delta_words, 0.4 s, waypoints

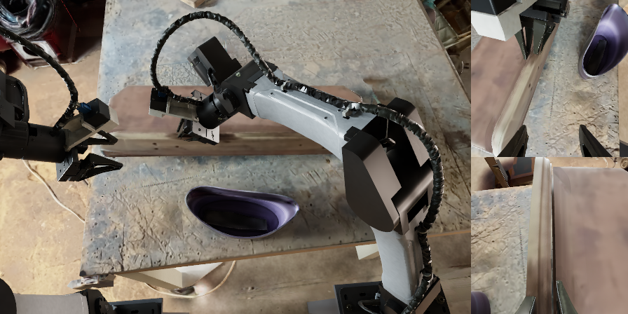R -132 593 339, -68 73 -4, -2 4 100, 18. L -242 525 263, 65 73 21, 32 -2 -95, 53. Camera 705, -3 90 43, 100 3 0

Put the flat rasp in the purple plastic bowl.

R left 2 down 35 near 5 tipaway 1 ccw 1 tipright 2 close 18 L open 1
